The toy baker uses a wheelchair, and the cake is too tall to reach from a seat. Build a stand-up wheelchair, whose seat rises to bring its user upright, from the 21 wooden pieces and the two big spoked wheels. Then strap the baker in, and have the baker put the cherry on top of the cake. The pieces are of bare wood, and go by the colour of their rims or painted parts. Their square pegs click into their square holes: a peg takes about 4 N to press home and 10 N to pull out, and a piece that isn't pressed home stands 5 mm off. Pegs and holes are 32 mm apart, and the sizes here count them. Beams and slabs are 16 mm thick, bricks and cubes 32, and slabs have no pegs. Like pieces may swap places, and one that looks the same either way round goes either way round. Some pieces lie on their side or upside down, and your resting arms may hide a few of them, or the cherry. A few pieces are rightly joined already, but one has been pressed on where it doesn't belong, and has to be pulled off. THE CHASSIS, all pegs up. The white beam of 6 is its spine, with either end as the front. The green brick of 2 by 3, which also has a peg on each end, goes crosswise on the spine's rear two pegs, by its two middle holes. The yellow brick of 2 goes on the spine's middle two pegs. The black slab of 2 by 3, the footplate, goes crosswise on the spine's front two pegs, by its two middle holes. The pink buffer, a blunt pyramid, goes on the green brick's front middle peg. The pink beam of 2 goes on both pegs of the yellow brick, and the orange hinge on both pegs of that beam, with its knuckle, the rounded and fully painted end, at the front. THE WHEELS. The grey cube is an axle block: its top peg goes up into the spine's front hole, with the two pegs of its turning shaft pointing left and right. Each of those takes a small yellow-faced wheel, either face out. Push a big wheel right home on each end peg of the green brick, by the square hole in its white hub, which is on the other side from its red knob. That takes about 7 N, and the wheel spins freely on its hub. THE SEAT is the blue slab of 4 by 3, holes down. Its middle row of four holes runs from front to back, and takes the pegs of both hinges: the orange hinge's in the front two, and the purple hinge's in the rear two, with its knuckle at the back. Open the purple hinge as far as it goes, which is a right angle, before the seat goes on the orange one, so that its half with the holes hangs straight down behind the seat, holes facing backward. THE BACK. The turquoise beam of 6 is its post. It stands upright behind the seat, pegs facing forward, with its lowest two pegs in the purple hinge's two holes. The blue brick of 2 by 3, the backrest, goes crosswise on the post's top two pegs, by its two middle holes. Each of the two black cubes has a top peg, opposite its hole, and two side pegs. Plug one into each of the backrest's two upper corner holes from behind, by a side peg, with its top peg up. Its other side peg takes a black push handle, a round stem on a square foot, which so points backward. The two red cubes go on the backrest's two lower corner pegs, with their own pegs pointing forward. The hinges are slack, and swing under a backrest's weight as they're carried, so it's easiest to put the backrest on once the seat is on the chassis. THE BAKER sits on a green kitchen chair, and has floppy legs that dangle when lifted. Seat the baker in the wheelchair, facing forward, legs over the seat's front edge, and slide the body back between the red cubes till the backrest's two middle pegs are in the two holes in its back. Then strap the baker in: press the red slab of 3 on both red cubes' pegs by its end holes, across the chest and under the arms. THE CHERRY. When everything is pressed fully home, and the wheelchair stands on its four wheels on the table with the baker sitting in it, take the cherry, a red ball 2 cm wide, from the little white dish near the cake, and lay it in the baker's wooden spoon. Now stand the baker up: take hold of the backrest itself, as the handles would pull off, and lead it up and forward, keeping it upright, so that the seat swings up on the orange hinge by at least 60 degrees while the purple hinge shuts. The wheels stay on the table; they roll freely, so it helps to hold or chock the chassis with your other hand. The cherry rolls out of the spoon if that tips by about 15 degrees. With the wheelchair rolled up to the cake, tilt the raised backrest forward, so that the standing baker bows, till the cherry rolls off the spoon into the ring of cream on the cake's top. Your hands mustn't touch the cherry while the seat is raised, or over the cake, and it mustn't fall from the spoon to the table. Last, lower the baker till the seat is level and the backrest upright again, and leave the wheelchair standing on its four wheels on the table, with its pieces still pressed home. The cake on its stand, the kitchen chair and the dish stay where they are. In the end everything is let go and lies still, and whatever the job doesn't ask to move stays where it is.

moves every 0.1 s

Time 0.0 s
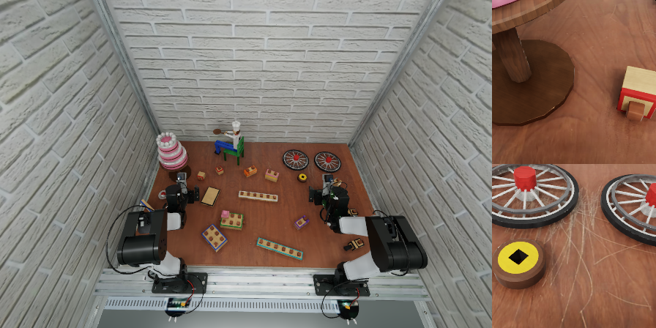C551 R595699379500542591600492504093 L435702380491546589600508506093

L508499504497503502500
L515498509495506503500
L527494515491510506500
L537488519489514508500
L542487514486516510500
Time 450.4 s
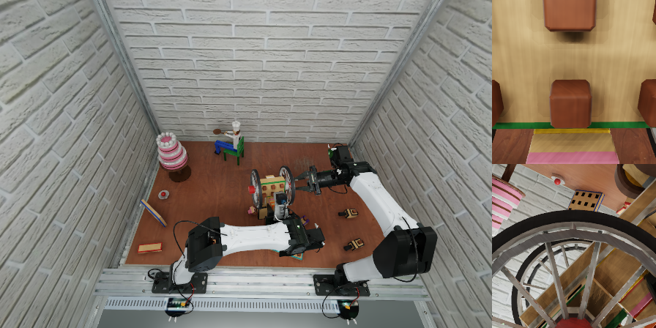C551 R548655352409542507512541410028 L531668340482537591598505517031

R506507505498503498490 L497502503500498498490
R505506505498503498490 L497502503500497498490
R504506504499502498490 L496501502500497498490
R503505504 L496501502500497498490
R503505504 L497501502500498498490
R503505504 L497501503
R503505504 L497501502500498498490
R503505504 L496501502500497498490
R503505504 L496501502500497498490
R503505504 L496501503500497498490
R503505504 L496501503500498498490
R503505504 L496501502
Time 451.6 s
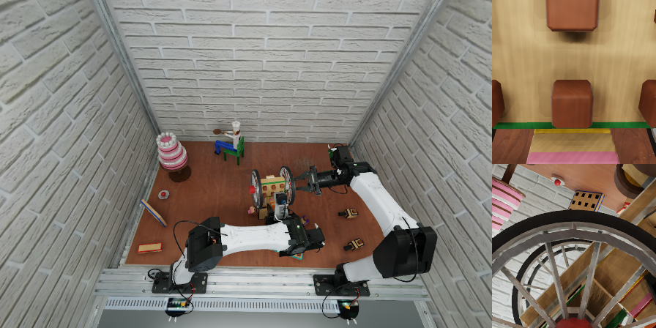C551 R548655352409542507512540409028 L531668340482537591598505517031

R502505503 L496501502500497498490
R502505504 L496501502500497498490
R502505504 L496501502500497498490
R502505504 L496501502
R502504504 L496501502
R502505504 L496501502
R502504504 L496501502
R502504503 L496501502
R502504503 L496501502
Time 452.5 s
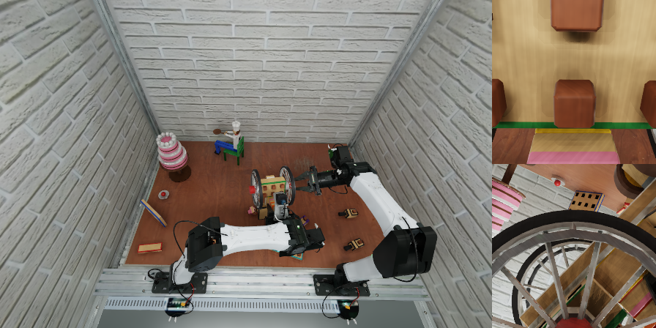C551 R548656352409542507512540409028 L531668340482537591598504518031

R502504503 L496500502
R502504503 L497500502
R501503502 L499501501500499500490
R499502501499500499490 L500501500
R498501500499499500490 L501501500
R498500499 L502501500500500500490
R498500499500499501490 L502501501
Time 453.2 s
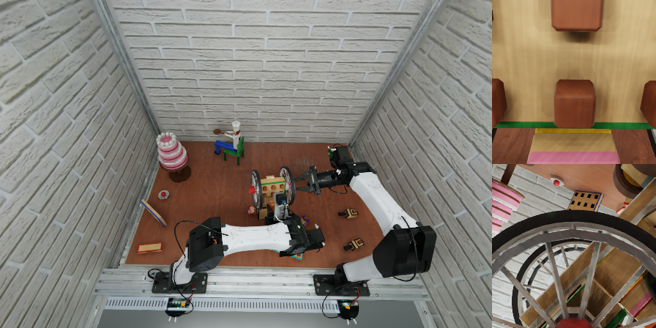C551 R548656352409542506512539409028 L531668340482537591598504518031

R497499499 L502501501
R497499499 L502501501
R497498499 L502501501
R498498499500499501516 L502500501
R498498499500499501516 L502500501
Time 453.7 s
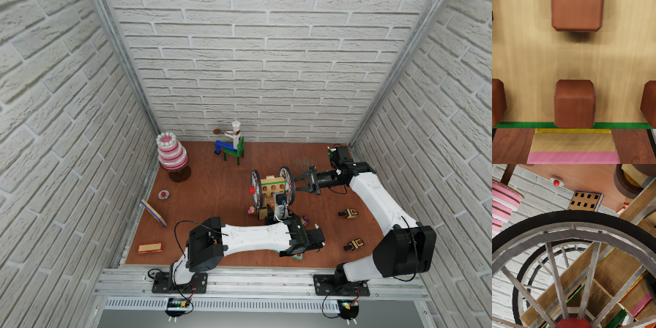C551 R548656352409542506512539409028 L531668340482537591598504518031

R498498499500499501514 L502500501
R497497498 L502500501
R497496498 L502500501
R497496498 L502500501
R508491497 L502501501
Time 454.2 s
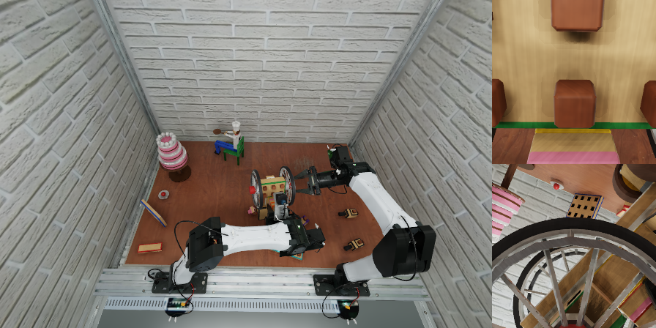C551 R549657352410543506511538408042 L531668340482537591598504518031

R519486496 L501501501
R529480495501498502500 L501502501
R530474491502496503500
R516477486502494504500 L493498506496499501490
R503482484501494505500 L485495512492498502490
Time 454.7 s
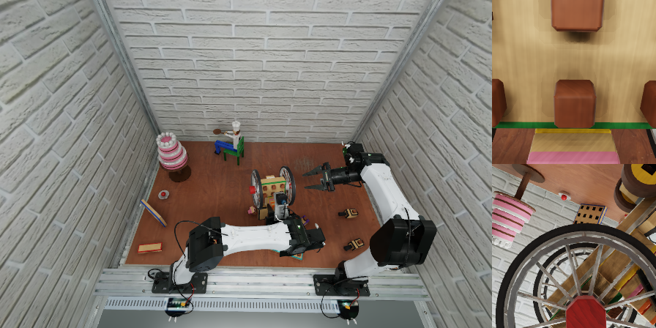C551 R561654355412546510510539408042 L531668340482537591598505518031

R493489485502492504500 L474491517487498502490
R489491490505490503500 L464485521482497500490
R488492493506490503500 L464481517483498498490
R485495494509487502500 L463481512482501498490
R484498494510485501500 L464487509480503499490
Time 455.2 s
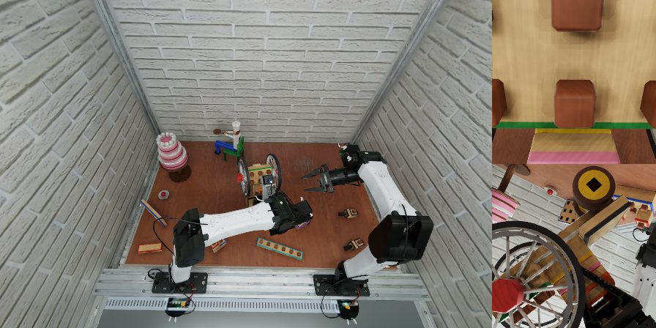C551 R559656353411546503519542411042 L519662349476551583597508523031

R484499495511485500500 L466493507479505499490
R485501495512484499500 L465499510478506499490
R485502494512483498500 L463503513477506499490
R485501494512483499500 L467506513478506498490
R485502493512482499500 L470506512479508496490
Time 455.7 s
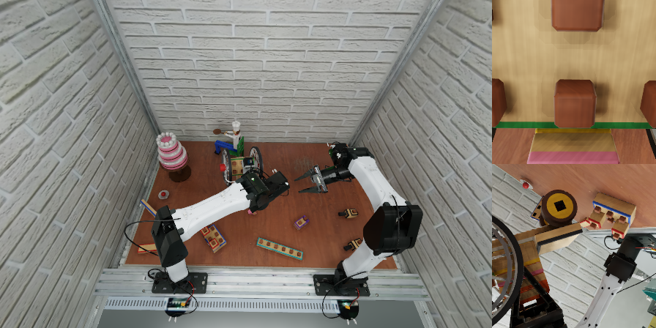C551 R554660353414550493536550421042 L502660357474568569596515522031

R486503492511482499500 L472505511480510494490
R486503492511482499500 L472503511480512492490
R486503491511482500500 L472499512481513492490
R486503491511482500500 L474496511482514492490
R486502491511482500500 L478494510483515491490
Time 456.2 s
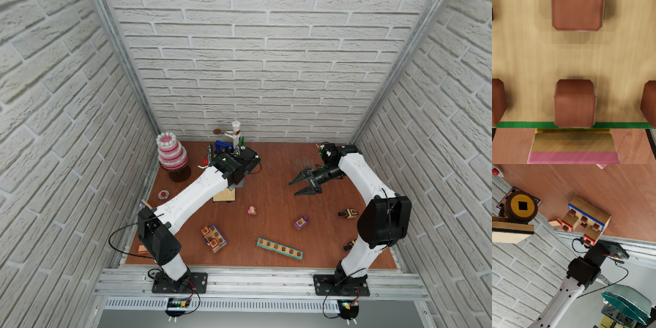C551 R550665352418555482552557436042 L484661364475582551597521515031

R486502492511482500500 L480489510484516489490
R486502493511482499500 L480488512485516489490
R486502493511483499500 L480490513486517489490
R486502494511482499505 L481498515485518490490
R486503493511482499505 L483505517484519490490
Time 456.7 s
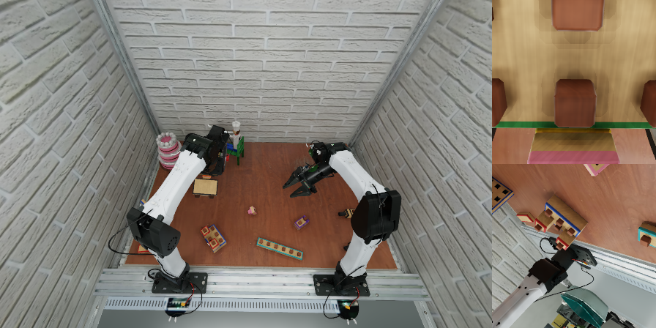C551 R546669352425561475565562456045 L466657370480591537598520503031

R487503494511482499500 L487507518485519490490
R486505493512480499500 L489506517487519488490
R484506493513478498500 L490504515490518486490
R483508493514476498500 L500501510494515486490
R483509492513475498500 L511500506497512487490
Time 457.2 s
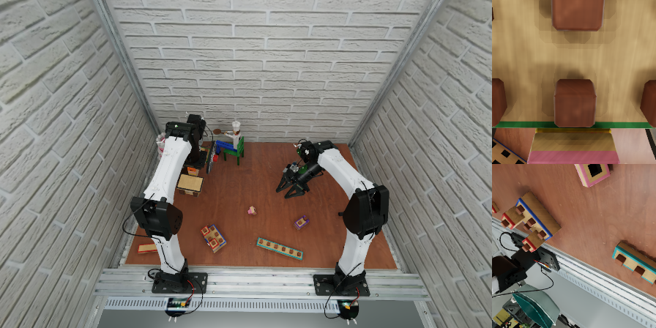C551 R541674352435569468576563482047 L452659376484596522598519490031

R485509492513474498500 L520499503500510488490
R486509492513474498500 L524499504501508487490
R487508492514474498500 L523499506502507487490
R489507492514474498500 L523499506503506488490
R490507493514474497500 L522498507503505488490
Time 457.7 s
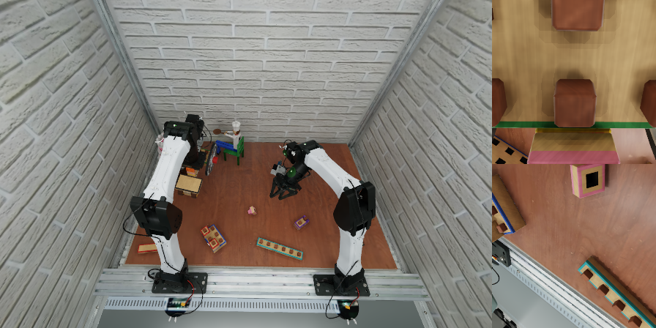C551 R536679351448578464580559513047 L452659375485597520597518486031

R491507494513474497500 L522498507503504488490
R491507494513474497500 L522498507503504488490
R491507494512473497500 L522498508503504488490
R491507494512473497505 L522498508504505488490
R491507495512473496505 L522499508504505488490
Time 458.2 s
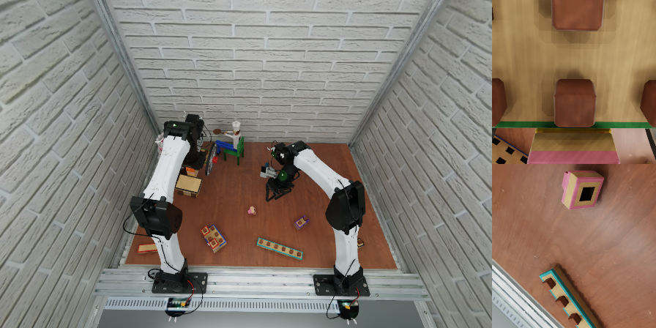C551 R533684351465587466573548548050 L452659375485597520597518486031

R491506495511473496500 L522499508503504488490
R491506496511473496500 L522499508503504488490
R491506496511472496500 L522499508504504488490
R491507495510472496500 L522499508503504488490
R489507495510472497500 L522499508503505488490
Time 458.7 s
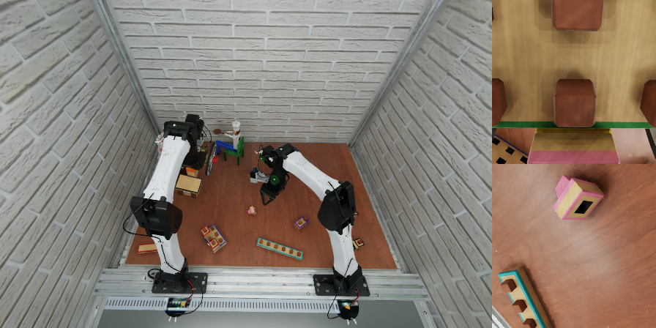C551 R529689352481594472557534575051 L452659375485597520597518485031

R488507496510472497500 L522499508503505488490
R487507497510471497500 L522499508503504488490
R485506499511471497500 L522499508503504488490
R485506499510471497500 L522499508504504488490
R484506499510471497500 L522499508504504488490
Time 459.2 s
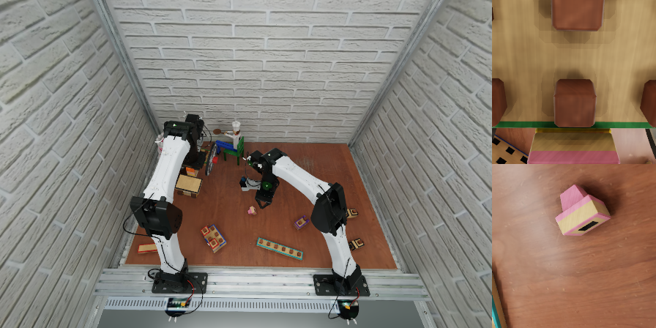C551 R526693352493598480534522591051 L452659375485597520597518485031

R484506500510471497500 L522499508503504488490
R483506500510471497500 L522499508503504488490
R483506499509471496500 L522499508504504488490
R483504499509473496500 L522499508504504488490
R486502498506479497500 L522499508503504488490
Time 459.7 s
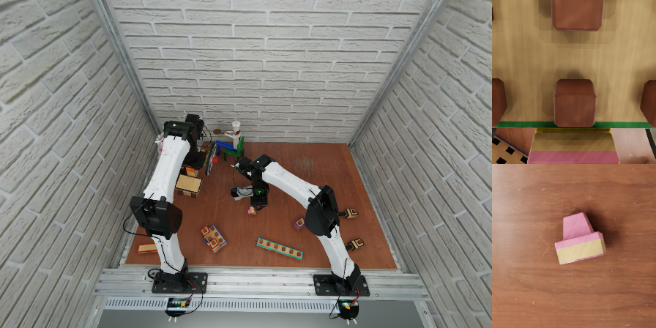C551 R520697352504600493502507600051 L452659375485597520597518485031

R488501498505481498500 L522499508503504488490
R489500498504483498500 L522499508503504488490
R488501498504483498500 L522499508503504488490
R488501496503485498500 L522499508504504488490
R487501495503485498500 L521499508504504488490
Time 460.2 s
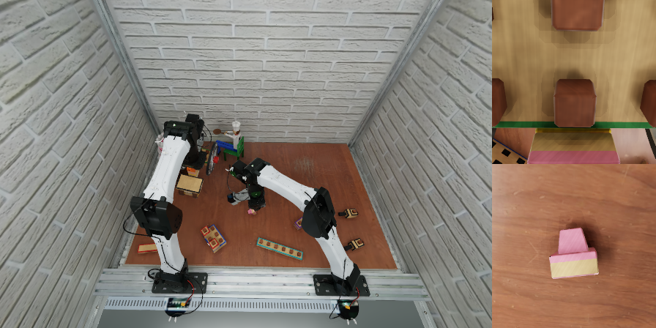C551 R517698353508600500486501599051 L454659375488597521598516485031

R488500495503484497500 L519499507503504490490
R489499496502487498500 L516499505502503491490
R491499495501490499500 L515499504502503492490
R494498495499493500500 L515499504502503492490
R495498495499495500500 L515499504502503492490
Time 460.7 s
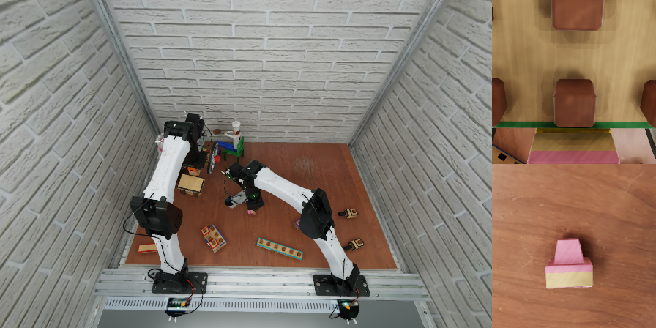C551 R516698353510599504477498597051 L454659375489597522598515485031

R496498494498496500500 L514499504502503492490
R496498494498496500500 L514499504502503492490
R495498494498496500500 L513499504502503492490
R495498494498496500500 L512499504502502493490
R495498493498496500500 L511499504502502494490
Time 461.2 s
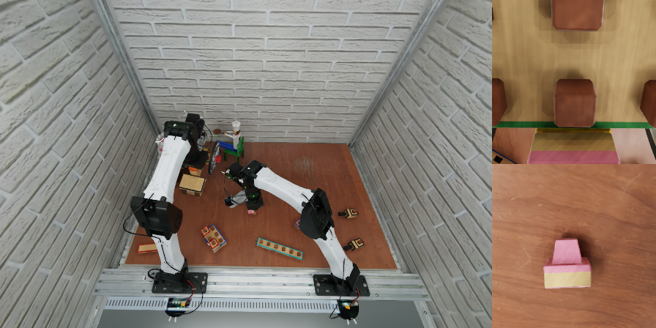C551 R515698353510599505476498597051 L455659376491597522598513484031

R496498493498496500500 L510499504502502494490
R496498493498496500500 L510499504502502494490
R496499493498496500500 L510499504502502494490
R496499493498496500500 L510499504502502494490
R496499493498496500500 L510499503502502494490
R496499492498496500500 L509499503502502495490
R496499492498496500500 L507500501501501496490
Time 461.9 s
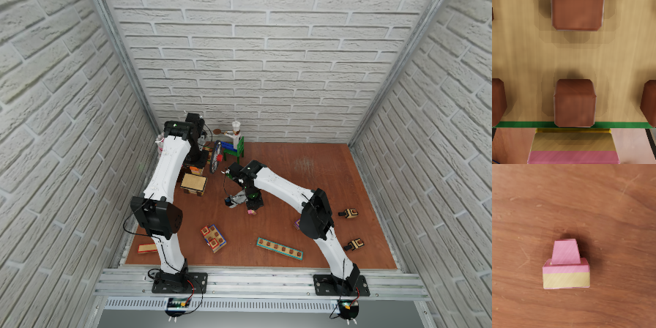C551 R515698354510599505475497597051 L457659377494597523598510483031

R497499492498497500500 L505500500
R497499493498497500500 L504500500
R498499493498498500500 L503500500
R498499493498498500500 L503500500
R498499493498498500500 L503500499
R498499493498498500500 L503500500
R498499493498498500500 L503500500
R498499494498498500500 L503500499
R499499496 L503500500
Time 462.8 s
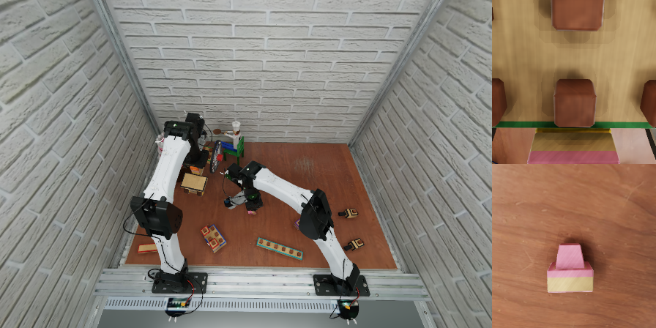C551 R514698353510599505474498596051 L457659377494597523598510483031

R500499497 L503500500
R501499497 L503500499
R501499497 L503500499
R501507498499500494500 L503500500
R501515498500501489500 L503500500
R501523499501502484500 L503500500
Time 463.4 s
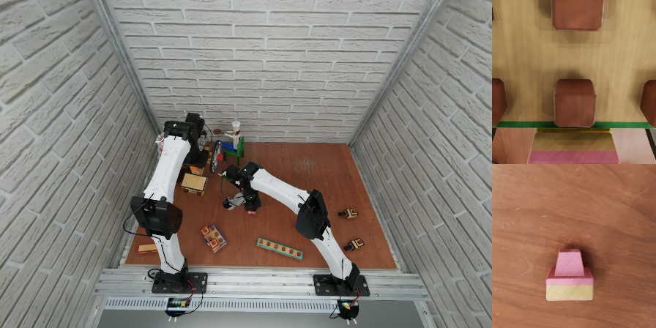C551 R513701353514599505472499596051 L457659377494597523598510483031

R505526498502504482500 L503500499
R508517498502504485500 L503500499
R510511499502504490500 L503500500
R509507501501503495500 L503500500
R507508501501502497500 L503500500
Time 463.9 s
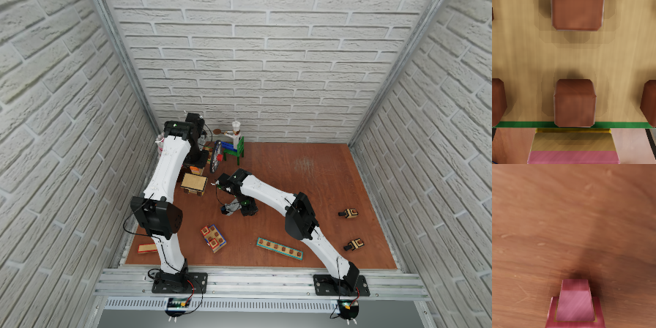C551 R513709352527596506474502596051 L457659377494597523598510483031

R506508501501502497500 L503500499
R504506502 L503500500
R502505503 L503500500
R502508502 L502500500
R502507502 L502500500
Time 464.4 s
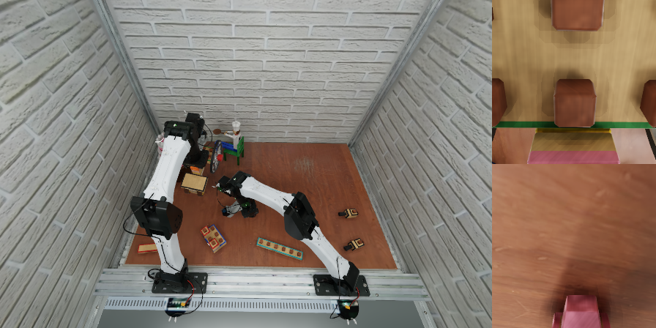C551 R514712351528596505474502597051 L457659377495597523598509483031

R501506502 L502500500
R501506502 L502500500
R502504502 L502500500
R502502502
R502501502
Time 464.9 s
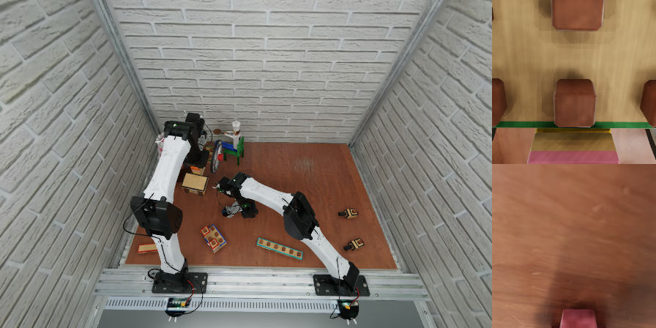C551 R514714352528596506474501597051 L458659377496597524598508483031

R503501501
R503501501
R503501501
R503500501
R503500501
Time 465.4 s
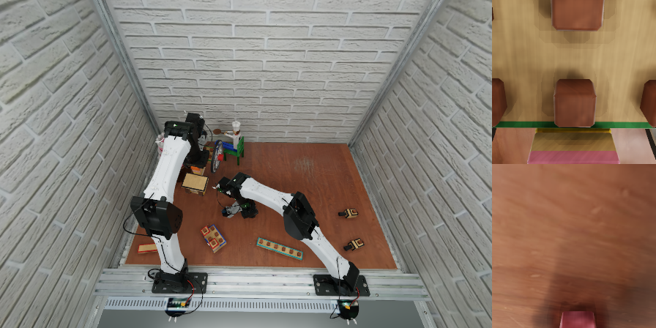C551 R514714352528596506474501597051 L458659377496597523598508482031

R503500501
R503500501
R503500501
R503500501
R503500501
R503500501
R503500500
R502500500
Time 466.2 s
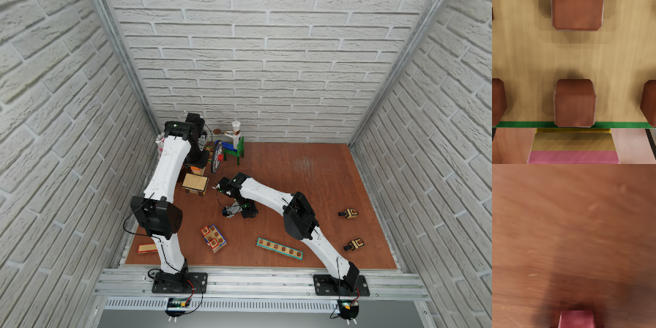C551 R514714352528596506475501597051 L458659377496597523598508482031

hold
hold
hold
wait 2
R501499500499500500460
R501499500499500500460
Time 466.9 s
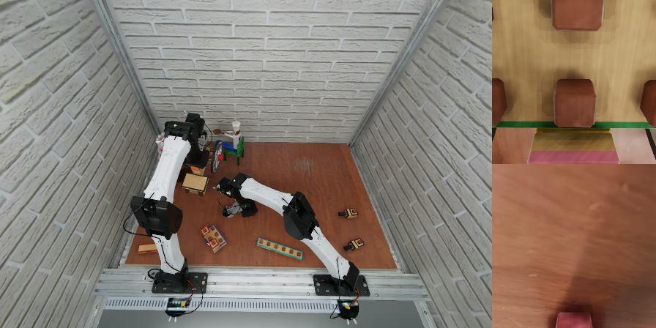C551 R514714352529596506475501597032 L458659377496597523598508482031

R501499500499500500467
R501499500499500500470
R501499500499500500470
R500499500500500500470
R500486500499500502490
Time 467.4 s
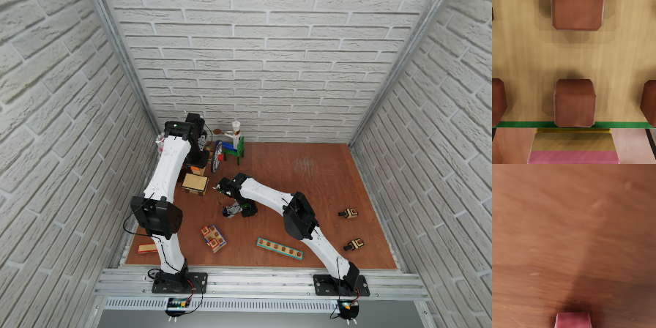C551 R515714352529596506475501597030 L458659377496597523598508482031

R500474499498500503490
R499474499495501510490
R500479497492502516490
R502485495490502522490
R496485496491502527490
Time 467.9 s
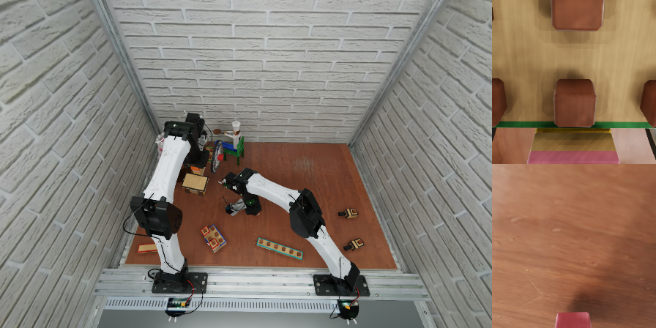C551 R518710350521598496479508597030 L458659377496597524598508482031

R488484497493501532490
R482485497494500535490
R480489496495499536490
R478490496496499536490
R477488496497499537490
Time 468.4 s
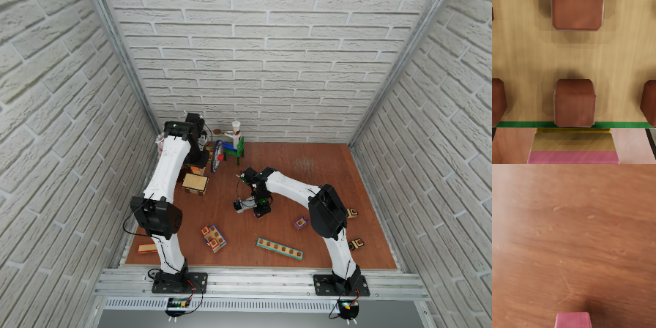C551 R520711347490598485481513597030 L458659377496597524598508482031

R476486496497498538490
R478482495499498538490 L504502501499504501490
R479479495500497539490 L508504502498508502490
R481478495500497539490 L516508503497515503490
R480477495500496539490 L522511505496521504490
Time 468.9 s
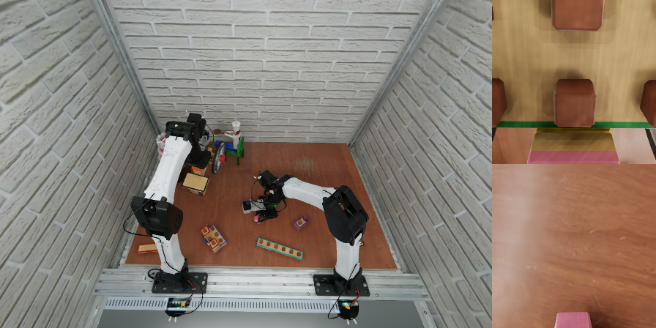C551 R520711342457588478479514597030 L460659376497597524596509475031

R481478497500495539490 L526515506495525504490
R482478496499495538490 L526519508494527505490
R485476496500494538490 L526522508493527505490
R487474495501494537490 L527522508493528505490
R490471495502494534490 L528521507493528504490
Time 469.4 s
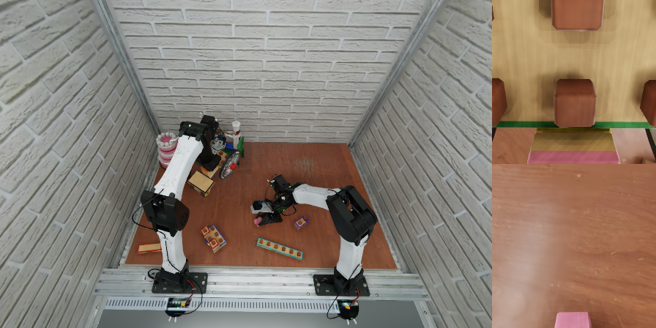C551 R520712339433569473475514596030 L468663378498598520585513448031

R491470495503495531490 L529521505493528504490
R492470496504495528490 L529522502492528504490
R494472496505495526490 L529522500492528504490
R495477497505496522490 L528523499491528503490
R496483497505496520490 L528523498491528503490
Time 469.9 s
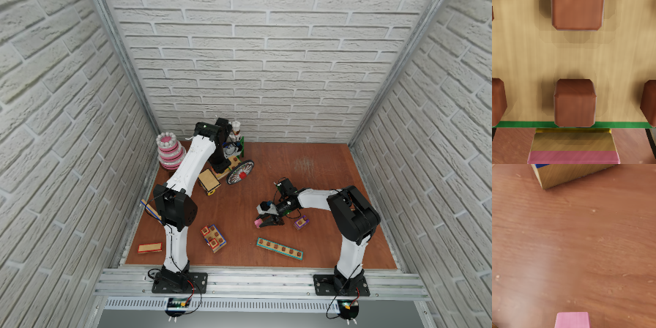C551 R521709336419550470470509595030 L480669379499599516559513421031

R496488498505497516490 L528524496491528503490
R496492500505497514490 L528525495491529504490
R496496500504497511490 L529525493491529503490
R496499500503497510490 L529525493491529503490
R497501498502498508490 L527524492491527503490
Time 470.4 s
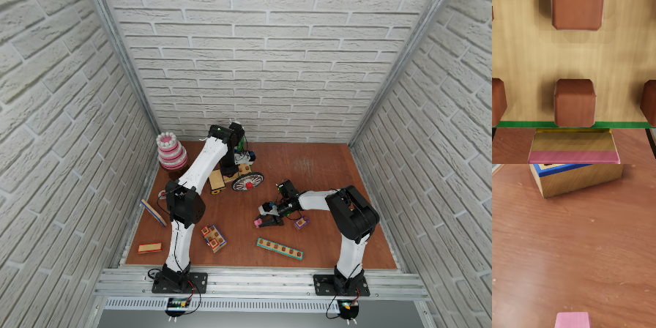C551 R520710337416545471469504595030 L489674378500599512532512406031

R498501497501498507490 L526524491491526502490
R498498498501498507490 L522523491491522502490
R498496499501498507490 L519522490491520502490
R498495498501498507490 L516524492491516502490
R498494498501498506490 L514528492491514501490
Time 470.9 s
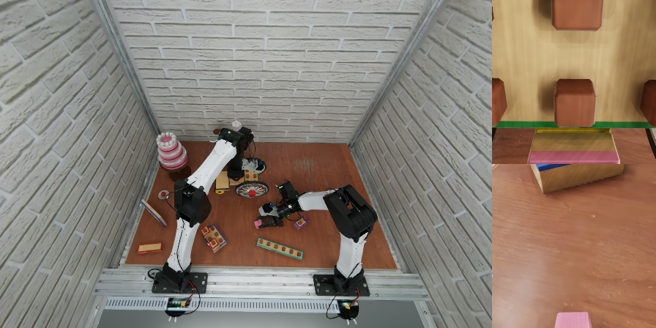C551 R520711336415544471469503595030 L496679377499600508504509400031

R498494498501498506490 L511530493492510501490
R498494498501498506490 L508531494493507501490
R498494498501498506490 L506528493493504501490
R498494498501498506490 L505523494494503500490
R498494498501498506490 L505520494494502500490
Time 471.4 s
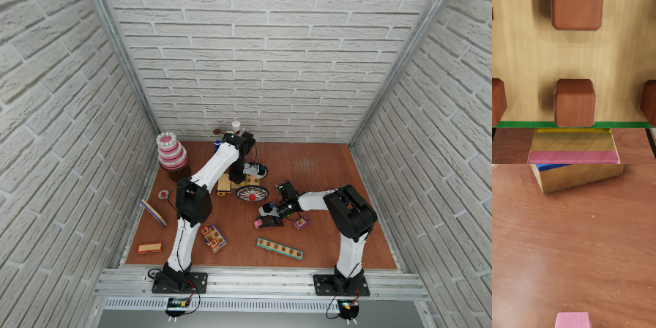C551 R520711336415544471469503595030 L498686377499600507499507400031

R498494498501498506490 L505518493494502500490
R499495498500499505490 L504517492494502500490
R500497498500499504490 L503517491494502500490
L503517490494501500490
L503514490494501500490
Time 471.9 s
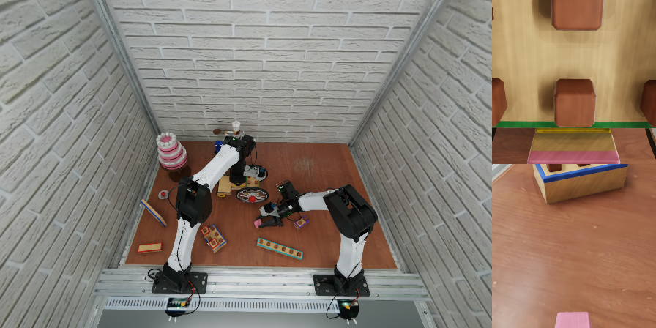C551 R520710336414540470467501594030 L498690377499600506498506400031

L503509491495501499490
L503506491495501499490
L503505490495501499490
L503504490495501500490
L502504489494501500490
